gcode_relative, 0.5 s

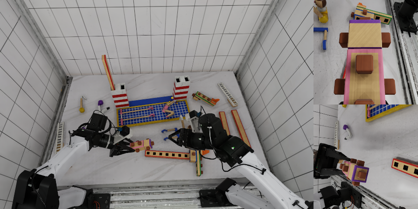R 198 -90 228, 34 73 -59, 8 -65 -75, 57. L 200 96 143, -7 -87 -49, -98 -3 20, 31. Camera -99 -2 933, 55 -2 -83, -4 -100 0

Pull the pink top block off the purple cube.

T1 G91 G1 X-10.0 Y19.4 Z-27.4 A12.0 B12.0 C0.9 S53.1
T2 G91 G1 X-0.2 Y0.3 Z-0.3 A0.3 B-0.1 C0.3 S0.0
